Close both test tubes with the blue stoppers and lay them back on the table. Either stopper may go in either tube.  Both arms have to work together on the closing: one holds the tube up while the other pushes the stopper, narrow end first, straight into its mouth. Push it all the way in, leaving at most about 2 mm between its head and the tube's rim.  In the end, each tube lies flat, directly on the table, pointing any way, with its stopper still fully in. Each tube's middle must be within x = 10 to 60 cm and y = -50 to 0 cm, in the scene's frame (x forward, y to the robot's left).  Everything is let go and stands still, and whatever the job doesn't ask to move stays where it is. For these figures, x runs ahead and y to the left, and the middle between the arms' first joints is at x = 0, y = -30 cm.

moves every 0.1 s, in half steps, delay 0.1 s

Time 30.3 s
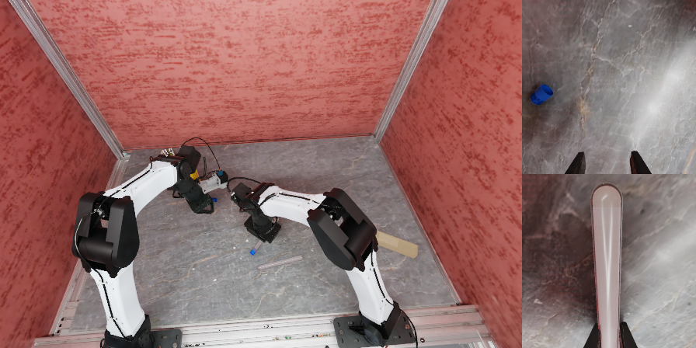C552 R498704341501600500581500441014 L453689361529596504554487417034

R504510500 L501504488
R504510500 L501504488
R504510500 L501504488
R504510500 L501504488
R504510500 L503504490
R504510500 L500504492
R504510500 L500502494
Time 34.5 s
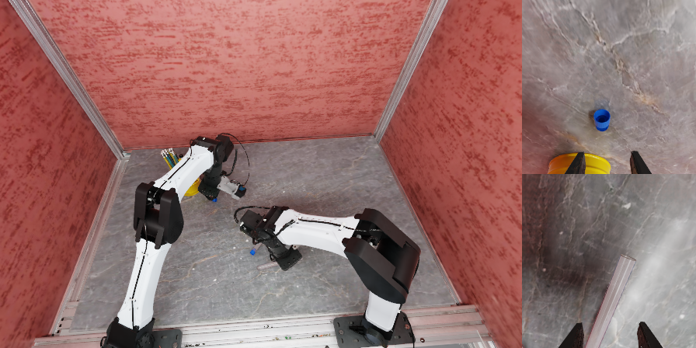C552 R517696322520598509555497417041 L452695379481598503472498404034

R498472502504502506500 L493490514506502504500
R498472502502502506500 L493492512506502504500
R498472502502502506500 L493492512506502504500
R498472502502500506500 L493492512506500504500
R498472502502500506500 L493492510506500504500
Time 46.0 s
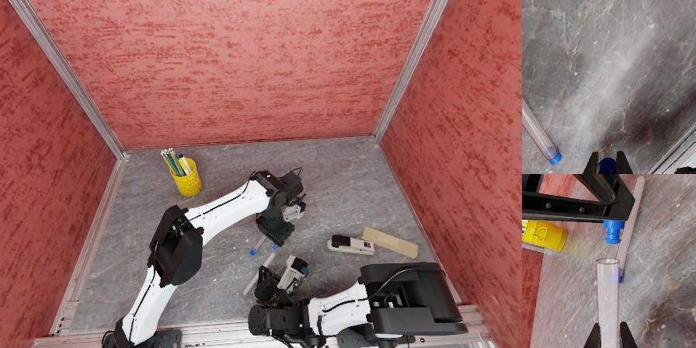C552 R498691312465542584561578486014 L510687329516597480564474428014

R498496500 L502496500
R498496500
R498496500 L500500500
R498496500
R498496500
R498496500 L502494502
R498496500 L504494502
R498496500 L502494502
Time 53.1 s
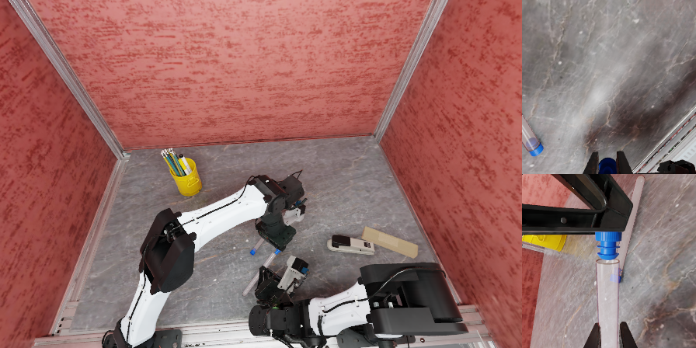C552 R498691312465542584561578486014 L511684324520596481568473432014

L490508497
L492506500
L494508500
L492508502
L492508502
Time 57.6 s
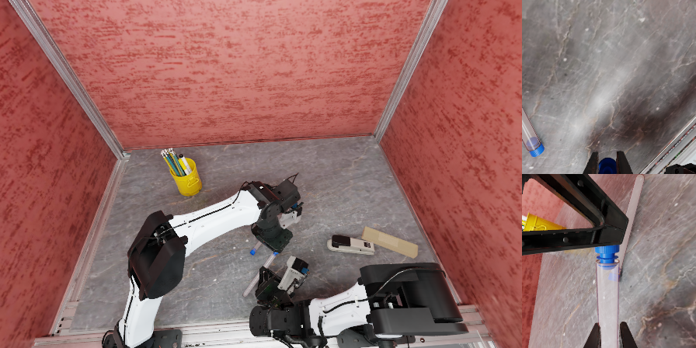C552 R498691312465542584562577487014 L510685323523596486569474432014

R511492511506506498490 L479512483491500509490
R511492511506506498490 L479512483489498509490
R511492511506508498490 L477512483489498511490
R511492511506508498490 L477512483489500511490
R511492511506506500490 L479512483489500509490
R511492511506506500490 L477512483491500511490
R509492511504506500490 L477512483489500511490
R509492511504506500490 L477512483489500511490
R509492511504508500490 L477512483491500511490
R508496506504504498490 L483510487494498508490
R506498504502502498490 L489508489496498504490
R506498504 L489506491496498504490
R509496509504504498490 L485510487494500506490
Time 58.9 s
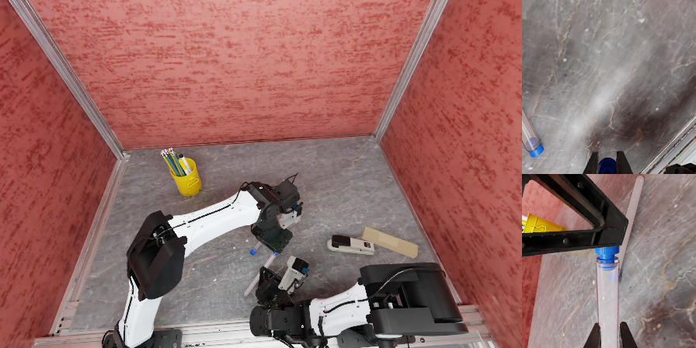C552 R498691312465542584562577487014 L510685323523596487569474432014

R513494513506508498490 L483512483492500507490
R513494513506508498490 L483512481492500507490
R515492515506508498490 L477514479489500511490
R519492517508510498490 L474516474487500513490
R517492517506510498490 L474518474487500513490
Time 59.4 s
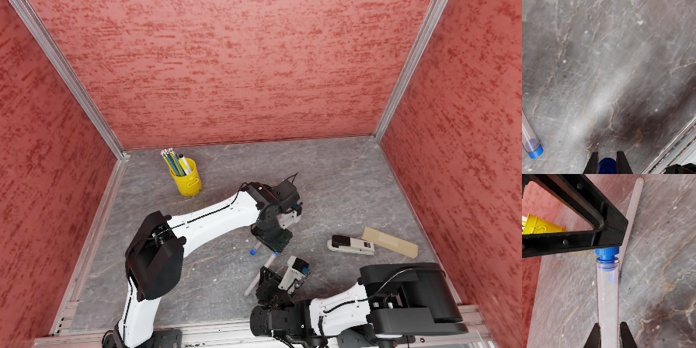C552 R499691312465542584563577487014 L510685324524596487568474432014

R517492515506510498490 L474516474487500513490
R517492515506508498490 L474516474487500513490
R515492515506508498490 L472516474487500513490
R515492513506508498490 L472516474487500513490
R513492513506508498490 L472518474487500515490
R513492513506508498490 L472518474487500515490
R513492513506508498490 L472516474487500515490
R513492513506508500490 L472516474487500515490
R513492513506508498490 L472516474487500515490
R513492513506508498490 L472516474487500515490
R513492511506508498490 L472518474487500515490
R513492511506508498490 L472516474487500515490
R513494511506508498490 L472516474487500513490
R513494511506508498490 L474516474487500513490
R513494511506508498490 L474516474487500513490
R511492511506508500490 L474516474487500513490
R511494511506508498490 L473516476489500513490
R511494511506506500490 L473516476489500513490
R511494511506506500490 L473516476489500513490
R511494511506506500490 L473514476489502513490
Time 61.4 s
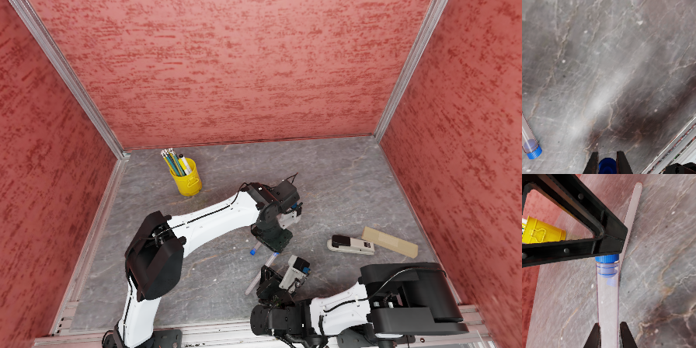C552 R499691313466541585562577487014 L510685323524596487569473433014

R511494511506506498490 L473514476489502513490
R511494511504506498490 L475514478489502513490
R511494511504508498490 L475514478489500513490
R511494511504506498490 L475514478489500513490
R511494511504506498490 L475514478489500513490
R511494511504506498490 L475514478489502513490
R511494511504506498490 L475514478489502513490
R511494511504506498490 L475514478489502513490
R509494511504506498490 L475514478489500513490
R506496504502504500490 L487506489496500506490
R500500500500500500490 L500500500500500500490
L500500500500500500522
L498502500500500500522
L500500500500500500518
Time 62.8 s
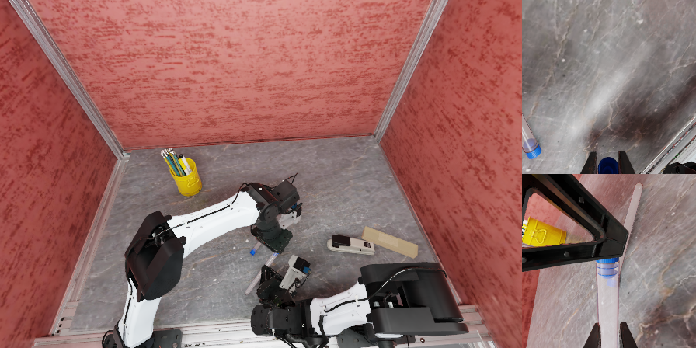C552 R502690315470538588562577487014 L507687321520597483570474434034

R485508483492490502490 L521492517509500491500
R477512479490486501490 L538486532513500483500
R479514481490488501490 L544486535515500481500
R479514481490488501490 L545474543517500479500
R479514481490488501490 L549462549517500479500
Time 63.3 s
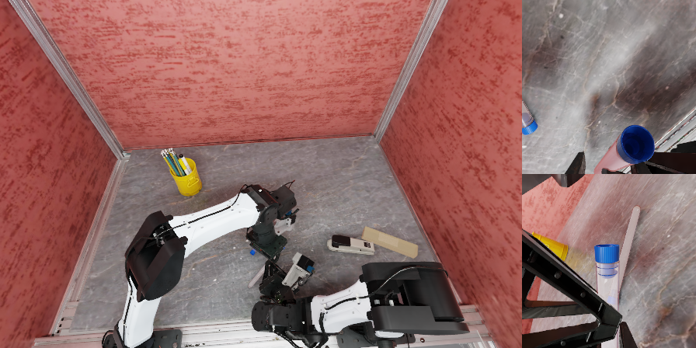C552 R503689316472537589562577488014 L504687318515597479571475435034

R479514481490488501490 L544446565517500479500
R479514481490488501490 L541436579517500479500
R479514481490488501490 L527450588515500479500
R479514483490488501490 L510468595513500483500
R483514485484490495490 L498482594513502485500
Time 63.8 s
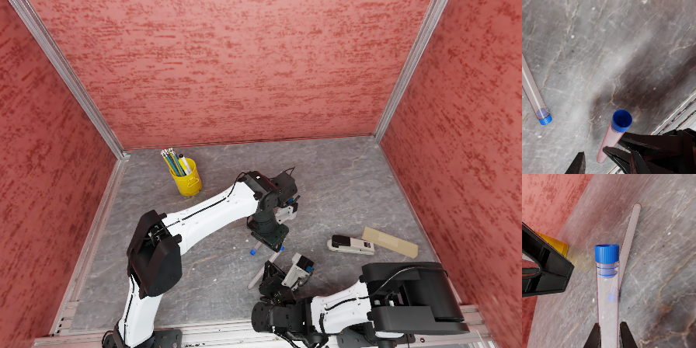C552 R502690315470539587563577488014 L503678326517597481572474435034

R487512489481494489490 L500486594513504485500
R491508489473496480490 L502488594515504483500
R493506492466500474490 L502488598515506481500
R500510492460502467490 L500492600515504481500
R512520493458502461490 L498496600517504481500
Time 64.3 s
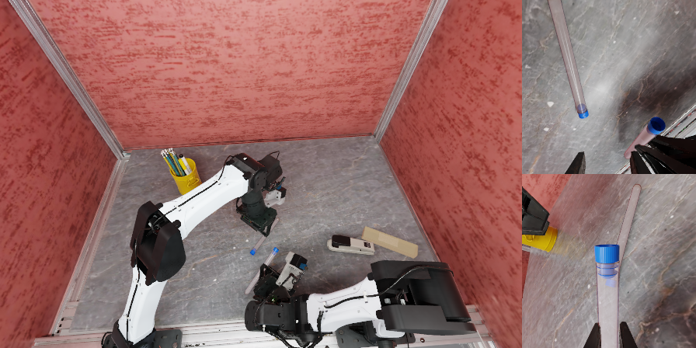C552 R498689314474554580571567478014 L496676337517596480572474436034

R521526489457502457490 L500498594517506483500
R525530486455500455490 L503500588517506483500
R523530485455500453490 L511500581517506483500
R525536484455500451490 L516500571517504483500
R527538484455498449490 L522500559517504483500
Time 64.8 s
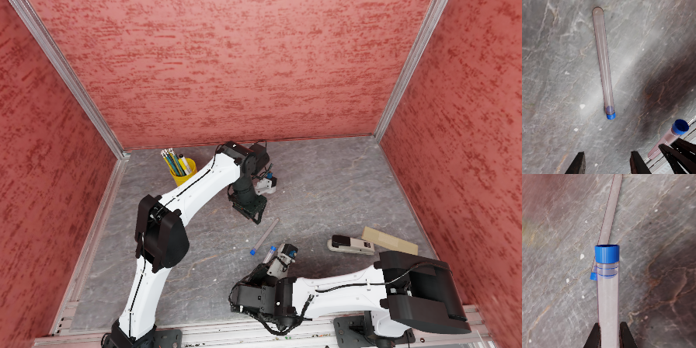C552 R498691313489575565584543465014 L491677344517596478572473436034

R527536484455498451490 L527498554519504483500
R527534486455496453490 L531498550519502483500
R527534486455496453490 L531498552519502483500
R527534486459496455490 L533498552519502483500
R527536488460496459490 L533498552519502483500
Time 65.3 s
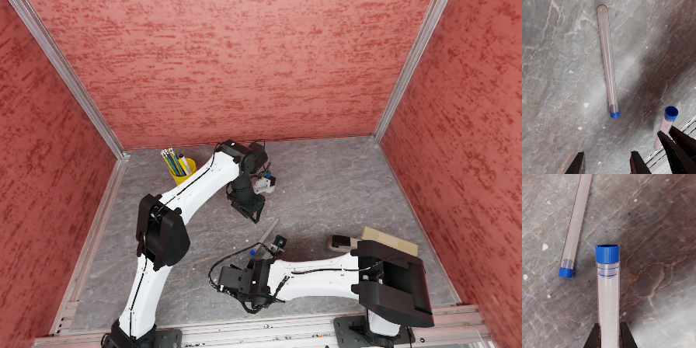C552 R499694313506587549590516460014 L490677344516596478571473435034

R527544492455494477490 L533500552521500483500
R526552496450496493490 L533500552519500483500
R522550501448498505490 L533500552519500483500
R516548501447496513490 L533500552519500483500
R508536500457494511490 L533500552521500483500
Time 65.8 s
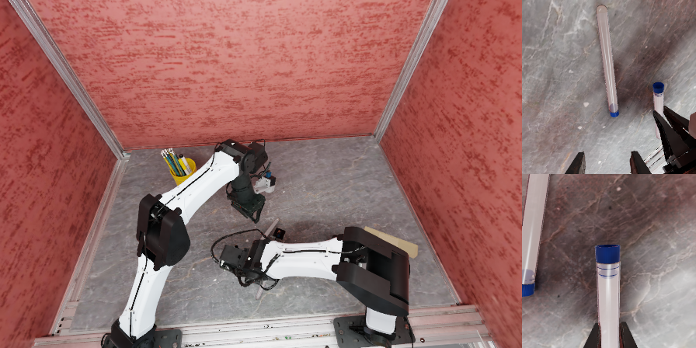C552 R504702316510596524591501458014 L490676344517596478571473435034

R504526502469494510490 L533500552521500483500
R502516504480494507490 L531500550519500483500
R505514508486496503490 L529500548517500483500
R508512506488498501490 L527500546517500485500
R508512506490498499490 L527500546517500485500
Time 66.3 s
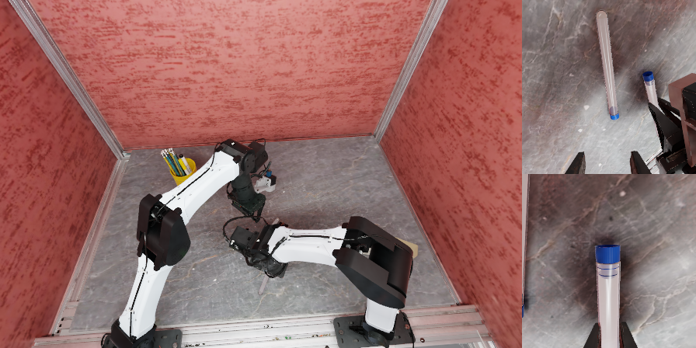C552 R505703319506598517592501460014 L491676345518596479571473435034

R508512506492500500490 L527500548519500485500
R507512510494500500490 L527500548519500485500
R507512508494500500490 L527500546519500485500
R507514508496500498490 L527500546517500485500
R507514508 L525500546517500485500
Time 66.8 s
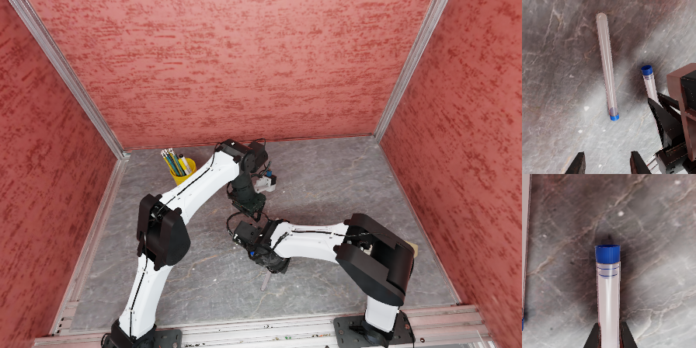C552 R506703321506598517592501461014 L491677345518596479571473435034

R509514511498502496490 L525500544517500485500
R509514509 L525500544517500487500
R508514504 L525500544517500487500
R506512502 L525500544517500487500
R506512502 L525500544517500487500
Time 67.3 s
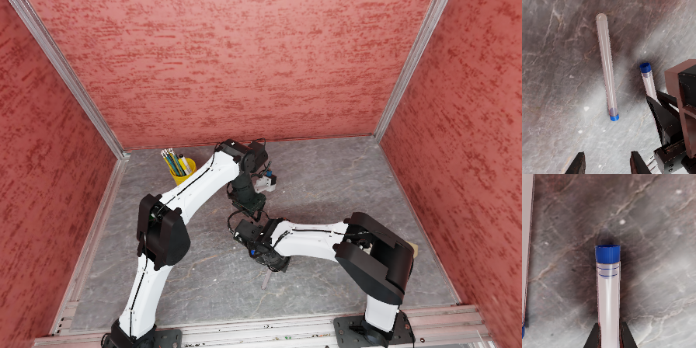C552 R507703322506598517592501462014 L491676345518596479570473435034

R506512502 L525500544517500487500
R506512502 L523500542517500487500
R506512502 L518500533513500489500
R506510502 L514500525511500491500
R504508500 L511500517506502492500
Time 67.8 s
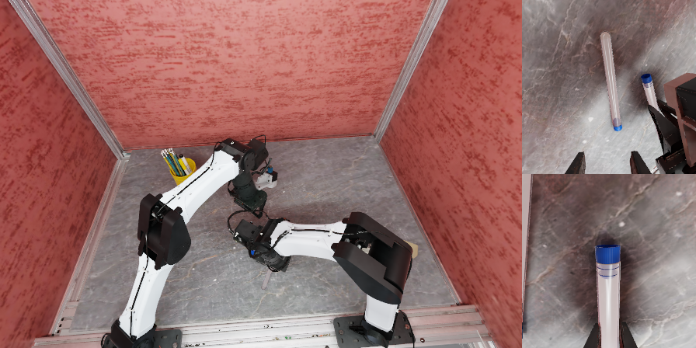C552 R507704323507598518592500461014 L493677349522596484570473433034

R502506500 L511500515506502494500
R502506498 L509500513504500494500
R502506498 L509500513506500496500
R502506498 L509500513506500496500
R502506498 L509500513506500496500
R502506498 L509498513506500496500
R502506498 L509500513506500496500
R502506496 L507498510504500496500
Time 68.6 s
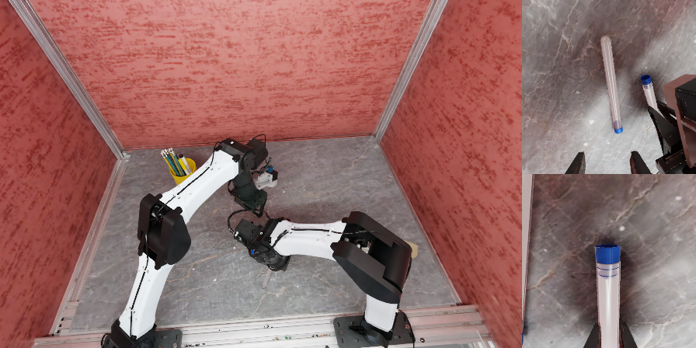C552 R507704323507598518592500461014 L493677350522596484569473433034

R502506494 L507500508
R500506494 L507500508
R500506494 L505500508
R502506494 L505500508
R502506494 L506498506
R500506494 L506498506
R500506494 L506498506
R502506494 L505498508
R502506494 L505498508
R500506494 L506498506
R500506494 L506500506
R500504494 L504500506
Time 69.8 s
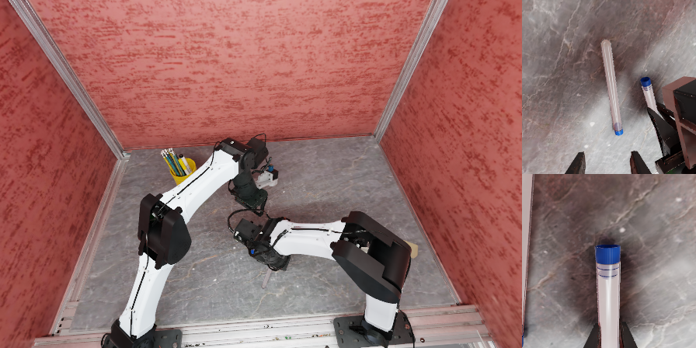C552 R507704323508598518592500461014 L494677350523596485569473433034

R502506494 L504500506
R500506494 L504500506
R500506494 L506500506
R502504494 L504500506
R500504494 L504500506
R502506494 L504500504
R500506494 L504500504
R500506494 L504500504
R502506494496500500514 L504500504
R500504494496500500506 L504500504
R502504494 L504500504
R498500494 L504500504
R500500494 L504500504
R500500494 L504500504
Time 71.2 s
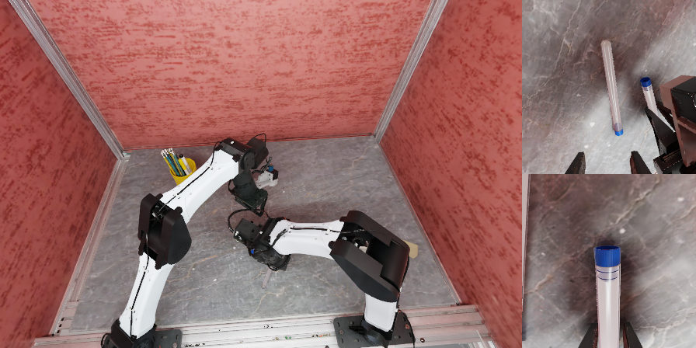C552 R507705324508598517592500460019 L494677350523596485569473433034

R500500494
R500498494498500500513
R500498496498500500513 L502500502
R498490498498500502511 L504500502
R492482503
R490464503
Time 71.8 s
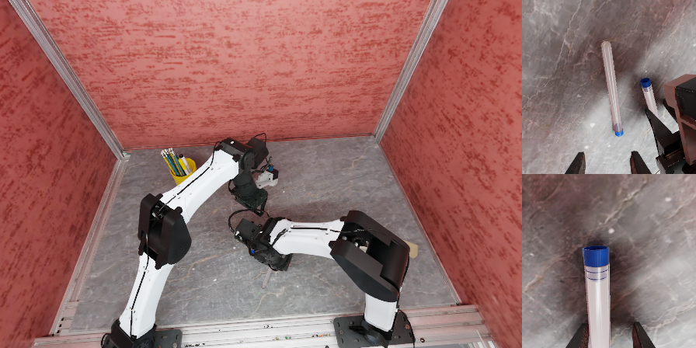C552 R508704323510598515592497460035 L494677350523596485569473433034

R488446503
R496426496
R507410488
R524406475
R536408464
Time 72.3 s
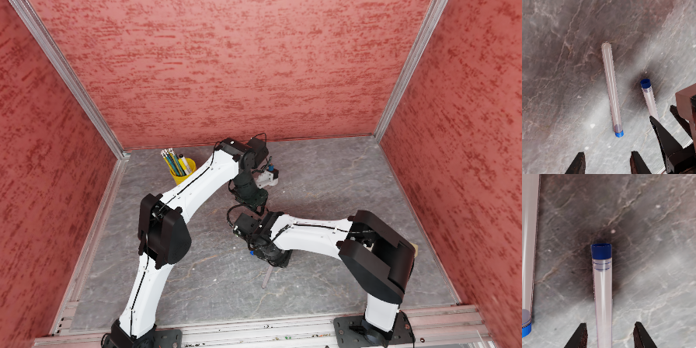C552 R509696323509598515592498460035 L494677351523596486569473433034

R536434464
R534460466
R530480472
R524486475
R517480477
